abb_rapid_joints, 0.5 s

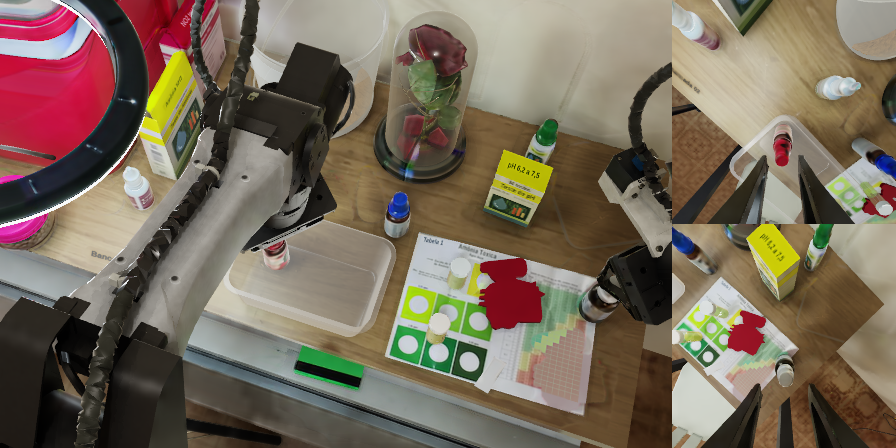R joints 17 73 50 -42 0 0, 281 -225 111, 40 12 -91, 29 -96 0, 48. L joints -30 121 103 -63 -11 -48, 402 113 93, 23 9 -97, 31 -95 -1, 33. Camera 40 107 777, 45 -8 -89, -17 -99 0
T_ROB_R: MoveAbsJ [16.9,73.0,49.5,-41.6,-0.2,0.1], vmax, fine, tool0;
T_ROB_R: g_MoveTo 47.7;
T_ROB_L: MoveAbsJ [-30.5,121.3,103.2,-62.7,-11.1,-47.5], vmax, fine, tool0;
T_ROB_L: g_MoveTo 32.5;

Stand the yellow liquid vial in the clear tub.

T_ROB_L: MoveAbsJ [-41.8,110.3,92.9,-53.0,-6.9,-24.8], vmax, fine, tool0;
T_ROB_L: g_MoveTo 39.3;
